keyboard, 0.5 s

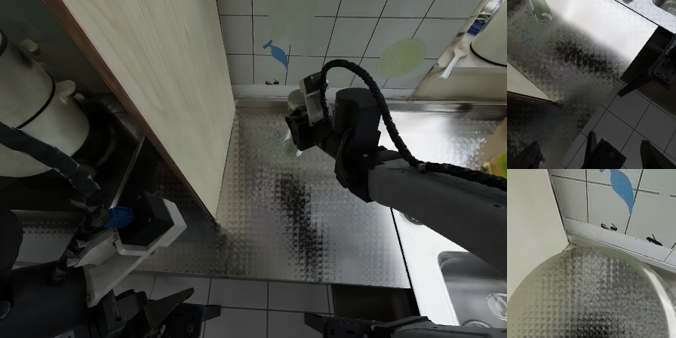R 93 392 376, -37 39 84, 91 0 41, 49. L -113 283 39, 53 77 35, 56 -1 -83, 82. Camera 747, -3 86 51, 100 3 0

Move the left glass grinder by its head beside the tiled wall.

R> d43 f1 w53 e4 x11
